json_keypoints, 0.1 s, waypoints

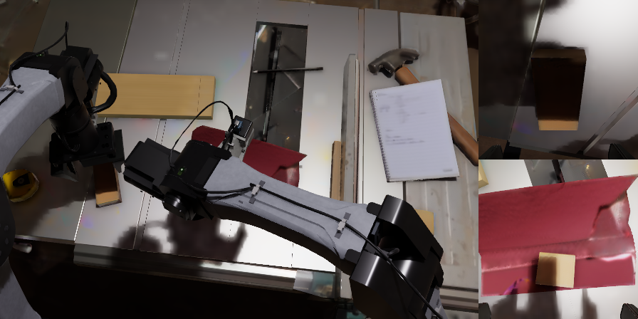R 275 13 121, 44 -22 -87, -43 -90 1, 92. L 319 252 71, -19 -4 -98, 22 -97 -1, 77. Camera -1 -2 849, 40 -1 -92, -1 -100 0
{"right": {"points": [222.0, 39.2, 225.3, 299.6, 63.0, 120.6, 250.9, -38.0, 121.6]}, "left": {"points": [342.0, 256.0, 188.6, 329.7, 204.6, 70.5, 308.0, 298.8, 71.3]}}

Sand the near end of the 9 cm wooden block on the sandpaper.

{"right": {"points": [226.9, 28.8, 201.4, 304.2, 52.4, 96.5, 255.4, -48.6, 97.8]}, "left": {"points": [335.2, 253.6, 172.9, 323.1, 202.9, 54.6, 301.8, 296.9, 55.7]}}
